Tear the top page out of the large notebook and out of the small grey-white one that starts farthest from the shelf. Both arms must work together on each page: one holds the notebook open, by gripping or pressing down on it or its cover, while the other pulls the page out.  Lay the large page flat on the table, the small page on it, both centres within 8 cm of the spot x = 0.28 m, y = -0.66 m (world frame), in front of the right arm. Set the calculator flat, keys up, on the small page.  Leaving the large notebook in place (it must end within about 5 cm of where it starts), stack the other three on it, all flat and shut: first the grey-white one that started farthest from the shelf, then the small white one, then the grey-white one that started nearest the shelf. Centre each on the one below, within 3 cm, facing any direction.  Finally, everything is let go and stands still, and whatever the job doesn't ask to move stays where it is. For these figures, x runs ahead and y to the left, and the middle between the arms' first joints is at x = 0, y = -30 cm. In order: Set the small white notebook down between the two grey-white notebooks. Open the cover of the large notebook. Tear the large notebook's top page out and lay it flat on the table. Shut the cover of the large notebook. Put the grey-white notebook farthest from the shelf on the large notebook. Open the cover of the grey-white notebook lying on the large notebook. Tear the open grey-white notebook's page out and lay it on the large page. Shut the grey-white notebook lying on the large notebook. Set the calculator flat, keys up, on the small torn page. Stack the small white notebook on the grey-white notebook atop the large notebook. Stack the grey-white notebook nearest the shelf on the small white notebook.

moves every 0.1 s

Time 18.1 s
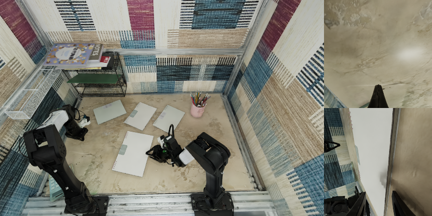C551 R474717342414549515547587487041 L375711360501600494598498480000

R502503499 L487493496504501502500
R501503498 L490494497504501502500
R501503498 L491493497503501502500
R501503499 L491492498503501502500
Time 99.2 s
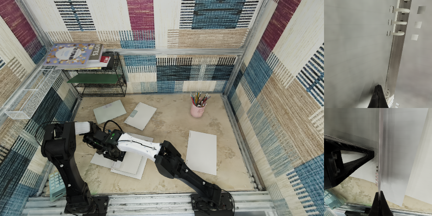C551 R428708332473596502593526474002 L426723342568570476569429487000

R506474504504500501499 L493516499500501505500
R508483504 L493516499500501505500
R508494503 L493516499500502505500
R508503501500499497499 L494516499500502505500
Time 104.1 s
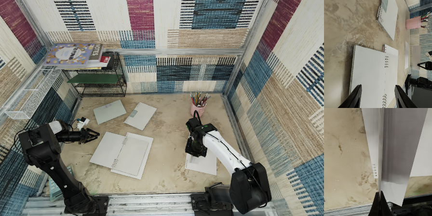C551 R536701335493600502593507464002 L398707365580551531555417493050

R544511494496496496499 L486494525512489490500
R543512495496496495499 L492493516509493491500
R543513495497496495499 L498492510506496493500
R528510496497496497499 L499491507505497493500
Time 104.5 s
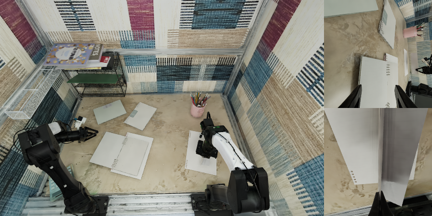C551 R550704334497600500593502463002 L395707369580547539553416492050

R509514500499496498499 L500492505504498494500
R492518504500496500499 L500492504504498494500
R485523505499497500499 L500493504504498495500
R485523506 L500495503503499496500
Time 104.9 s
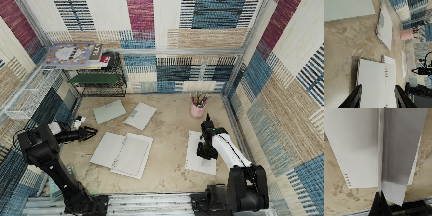C551 R550708334499600499595501468002 L395706370581543541550414490050

R487521507 L500497501502499497500
R491515505
R492513504
R493512503
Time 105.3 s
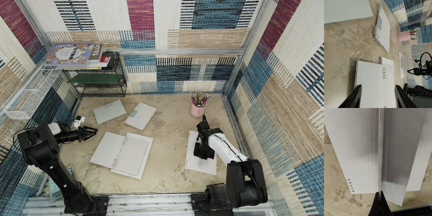C551 R547712335498600500595502468002 L395705370581540543548413489050

R493513502
R493513501
R493513501
R493513501
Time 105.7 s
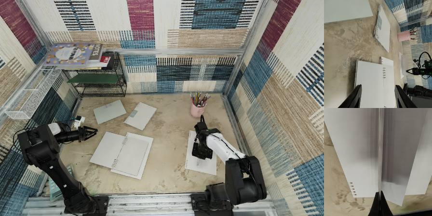C551 R545714336498600500595502468002 L395705370581540542548413489050

R495512500
R497509499498502500514
R498507498498502500514
R498507498498502500510
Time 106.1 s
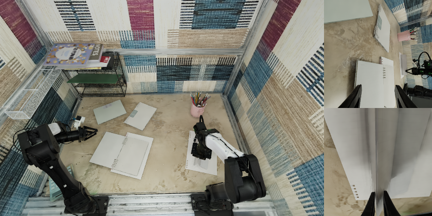C551 R545715337498600501595502468015 L395705370581540542548413489050

R498506497
R498506497
R499505497
R499504498498501500515
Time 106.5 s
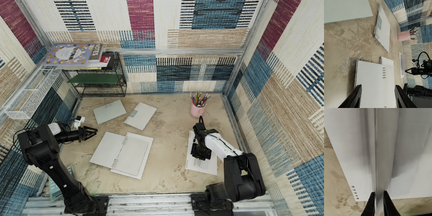C551 R545716336498600500594501466015 L395705370581540542548413489050

R499502499499500500515
R499501500500500500508
hold
hold
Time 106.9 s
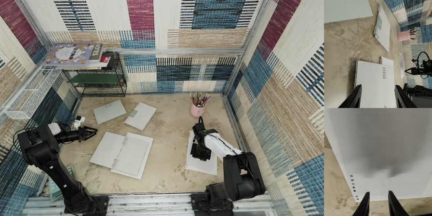C551 R544717336499600499594501466029 L395705370581540542548413489050

hold
R500499500500500500515
R500499500500500500515
R500499500500500500508
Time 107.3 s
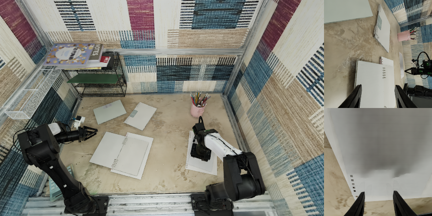C551 R544717336499600499594501466044 L395705370581540542548413489050

hold
hold
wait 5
R500485500500500500511 L501513499
R500470500500500500511 L502525497
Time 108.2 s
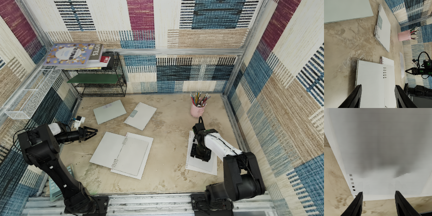C551 R544716336499600498594500466052 L395706370581540543549413489050

R500465501500500500505 L503528497
R500474502 L503532498
R501488497 L503533499500499501500
R501496494 L505526500
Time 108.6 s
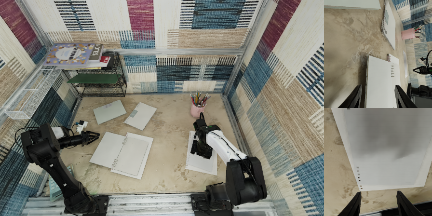C551 R544709337499600499594501466055 L396715367581540543549413490050

R501497497 L507519500
R500497500 L510510502
R500497502 L514505501
R500497503 L519502500
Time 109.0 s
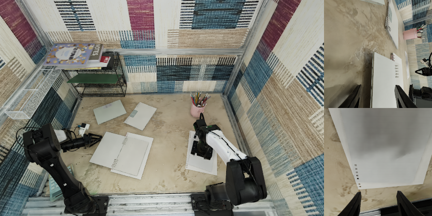C551 R544709335499600497594500466055 L398719366580540544549413490050

R499498503 L520500499
R500499502 L516488500
L509476502
L508463503
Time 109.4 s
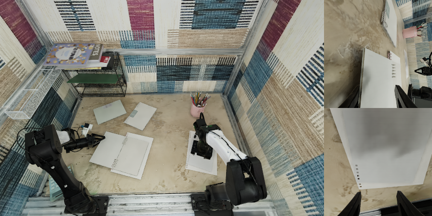C551 R544708336499600498594500466055 L404718365581541543549413491050

L511453501
L512459500
L518461497499500498511
L522464494497500497511
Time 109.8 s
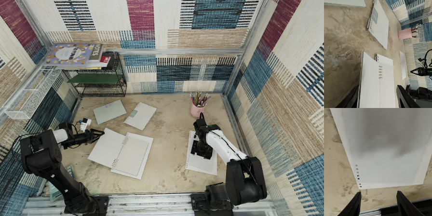C551 R544708336499600498594500466055 L406704366579542544551415488058

L525462493497500497505
L530461493498500498506
L533463492498499498506
L534467492497499498500
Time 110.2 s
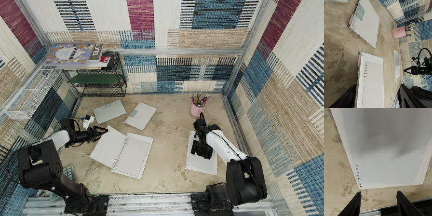C551 R544708336499600498594500466055 L416693362580542543550414489066

L535471493498498498507
L536474495498498498507
L537478495499497499500
L538481496500497499507
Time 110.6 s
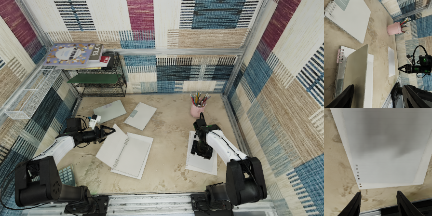C551 R544708336499600498594500466055 L429687358581542541550414490075

L539485497501496499507
L538488499501496499500
L524489504502495499500
L519491506503495499500
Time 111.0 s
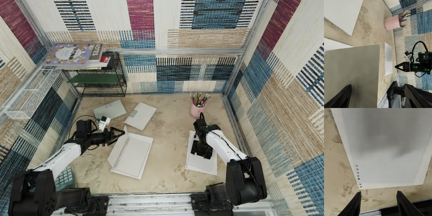C551 R544708336499600498594501466055 L441686354581543539550414492079

L518493506504495499500
L519494504504496500500
L515491505505497499500
L511490507506496499500
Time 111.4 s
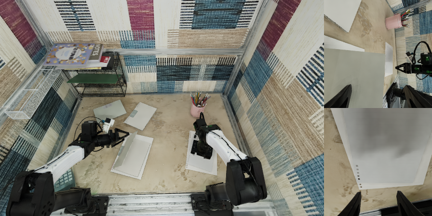C551 R544708336499600498594501466055 L446688353581544539550414494079

L510491507506496499500
L512491505506498499500
L511490505506498499500
L509489506506498499500
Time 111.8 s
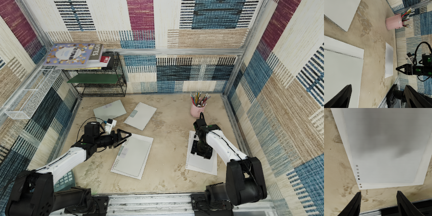C551 R544708336499600498594501466055 L449689353580545540551414495079

L509491505506498499500
L510491505506498498500
L508491505506498498500
L505489506506498498500
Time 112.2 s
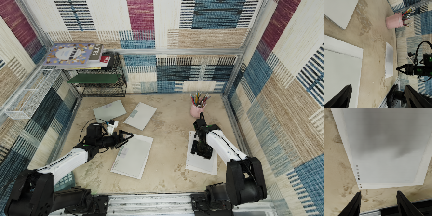C551 R544708336499600498594501466055 L451690352580545540551414495079

L503488507506498499500
L503488507506498499500
L503488506505499499500
L503488506505499498500
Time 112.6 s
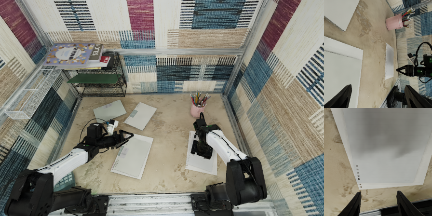C551 R544708336499600498594501466055 L451690353579545541551414494079

L502488505505499498500
L502490504504500499500
L501493502
L501497501
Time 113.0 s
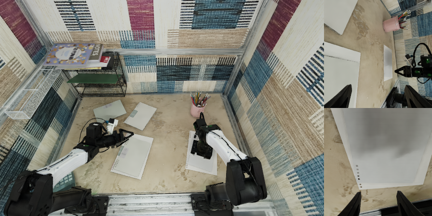C551 R544708336499600498594501466055 L452688354580542543550414492079

L500498501
L500498501
L500498501
L500498501
L500498501
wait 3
